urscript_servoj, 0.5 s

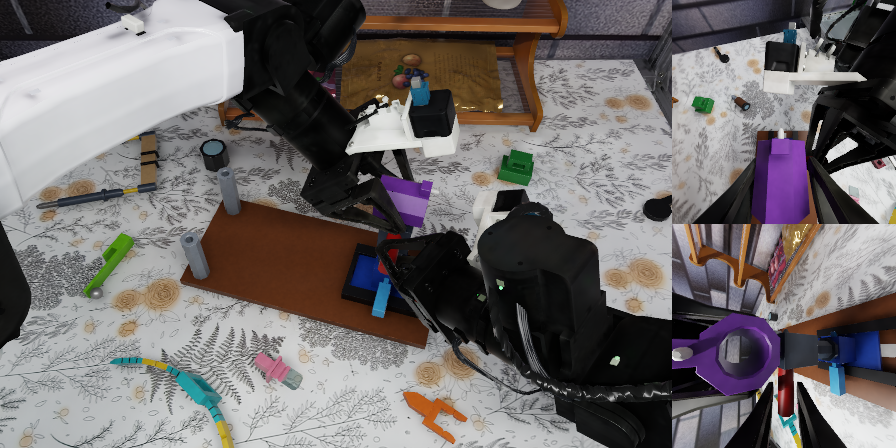R joints 47 66 25 15 9 76, 260 -65 135, 72 54 -44, -15 -50 -85, 25. L joints -38 119 108 -59 42 61, 303 -67 171, -20 -68 -71, -96 29 0, 53. Camera -30 4 590, 59 -2 -81, -2 -100 1
servoj([0.8193, 1.1479, 0.4354, 0.2623, 0.1503, 1.3286]) # right
rq_move(187) # right
servoj([-0.6554, 2.0716, 1.8809, -1.0361, 0.7293, 1.0729]) # left
rq_move(113) # left

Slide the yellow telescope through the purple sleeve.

servoj([0.8379, 0.9947, 0.4126, 0.1240, 0.1576, 1.3392]) # right
rq_move(188) # right
servoj([-0.6311, 2.0607, 1.9121, -1.0948, 0.7313, 1.0980]) # left
